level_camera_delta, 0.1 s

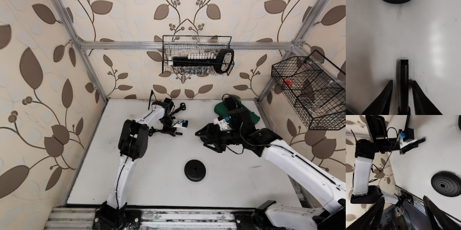R 126 574 331, -75 60 27, 55 80 -22, 76. L 5 784 504, 38 92 -5, -16 2 -99, 39. Camera 802, 0 77 63, 100 0 0

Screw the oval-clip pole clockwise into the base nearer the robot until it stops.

R500500500500500500501 L499514499498499502495
